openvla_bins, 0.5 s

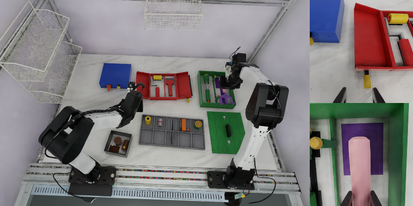R 394 -92 999, 0 21 98, 100 7 -1, 22. L -103 -16 916, 5 -34 94, 100 2 -5, 31. Camera 853, 2 -51 -86

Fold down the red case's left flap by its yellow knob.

130 114 121 140 130 128 0 142 142 136 125 129 135 86
